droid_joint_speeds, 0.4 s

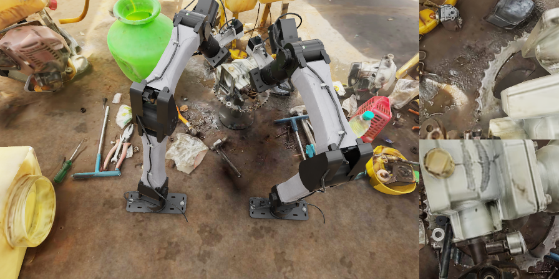R joints 16 84 98 -74 -7 -12, 320 -97 276, 42 25 -87, 49 -87 -1, 20. L joints -18 114 123 -68 21 31, 436 3 254, 34 -48 -81, -83 -56 -1, 0. Camera -198 37 855, 47 0 -88, 4 -100 2

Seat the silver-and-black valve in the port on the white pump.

[0.00, 0.00, 0.00, 0.00, 0.00, -0.01, 0.93, 0.00, 0.00, 0.00, 0.00, 0.00, 0.00, 1.00]
